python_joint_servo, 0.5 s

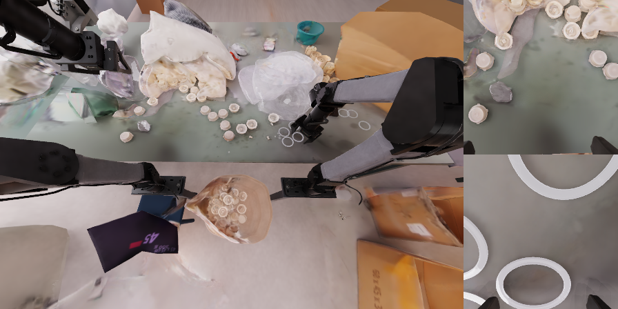R joints -3 93 49 -47 1 47, 241 -320 20, -4 0 -100, -77 -64 3, 69. L joints 13 76 98 -83 7 11, 276 356 320, 49 0 -87, 0 -100 0, 92. Camera -90 0 565, 39 1 -92, 2 -100 -1
right.servo_j([-0.059, 1.623, 0.848, -0.823, 0.010, 0.816])
right.gripper.move(0.069)
left.servo_j([0.220, 1.323, 1.717, -1.452, 0.114, 0.190])
left.gripper.move(0.092)

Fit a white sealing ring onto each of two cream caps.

right.servo_j([-0.058, 1.634, 0.843, -0.775, 0.010, 0.817])
right.gripper.move(0.068)
